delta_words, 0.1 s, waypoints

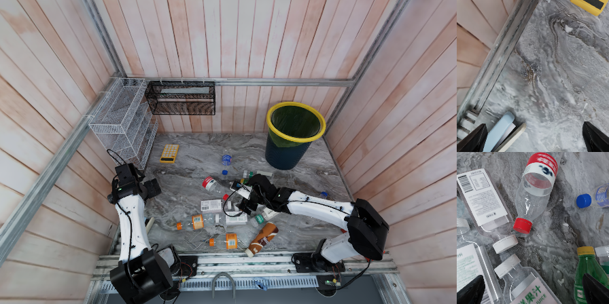R 71 791 367, -54 75 39, 39 -19 90, 91. L -352 731 350, -23 88 42, 88 0 48, 91. Camera 895, 1 78 62, 100 -1 0

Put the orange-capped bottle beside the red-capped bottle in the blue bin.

R left 116 down 7 near 61 tipnear 10 ccw 25 tipright 14 L right 3 down 3 near 7 tipnear 2 tipright 1
